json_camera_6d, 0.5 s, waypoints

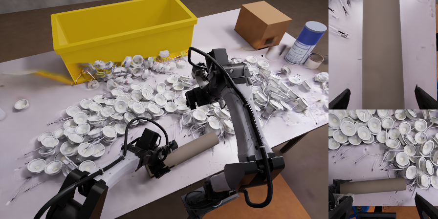R 133 -33 733, -19 22 96, 92 -29 25, 92. L -6 225 848, 46 34 82, 45 71 -54, 92. Camera 874, 0 -61 -79
{"right": {"position": [0.133, -0.033, 0.733], "rotation": [-0.331, -0.931, 0.152, 0.924, -0.288, 0.251], "gripper": 0.092}, "left": {"position": [-0.006, 0.225, 0.848], "rotation": [0.768, -0.615, -0.175, 0.448, 0.713, -0.540], "gripper": 0.092}}

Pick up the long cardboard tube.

{"right": {"position": [0.133, -0.033, 0.733], "rotation": [-0.331, -0.931, 0.151, 0.924, -0.288, 0.251], "gripper": 0.092}, "left": {"position": [-0.001, 0.242, 0.875], "rotation": [0.763, -0.627, -0.156, 0.467, 0.702, -0.538], "gripper": 0.092}}
